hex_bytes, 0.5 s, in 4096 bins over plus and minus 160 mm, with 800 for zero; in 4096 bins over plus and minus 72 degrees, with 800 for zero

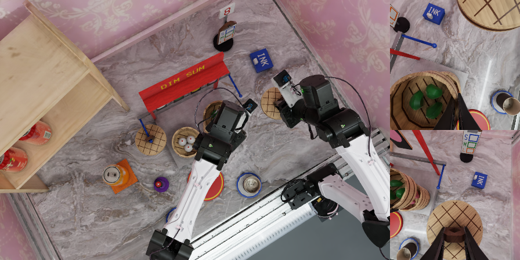R 247 925 251, -35 83 44, 78 0 62, 30. L 110 977 188, 32 87 38, 73 3 -68, 7. Camera 1144, 0 98 18, 100 0 0

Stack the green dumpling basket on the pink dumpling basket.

800800800800800800D497F880680A800800800FFF
